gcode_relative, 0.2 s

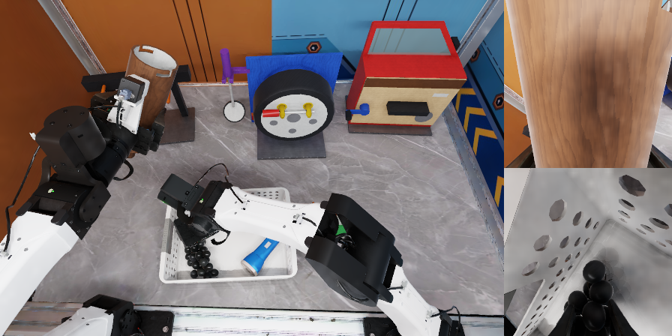R 208 181 31, 3 39 -92, 57 -76 -31, 32. L 383 245 304, 97 -13 -21, -21 -87 -44, 83. Camera -5 -11 720, 50 7 -86, 3 -100 -6

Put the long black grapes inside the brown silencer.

T1 G91 G1 X1.5 Y-9.2 Z19.0 A-1.3 B0.7 C-0.1 S0.0
T2 G91 G1 X0.0 Y0.0 Z0.0 A0.0 B0.0 C0.0 S42.6
